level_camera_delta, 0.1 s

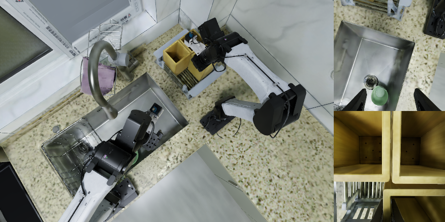R 134 683 363, -22 94 25, 76 1 65, 11. L -59 611 67, 28 87 40, 82 0 -57, 70. Camera 822, 0 98 20, 100 0 0

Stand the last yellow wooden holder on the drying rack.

R500501499500500500518 L500500500500500500501
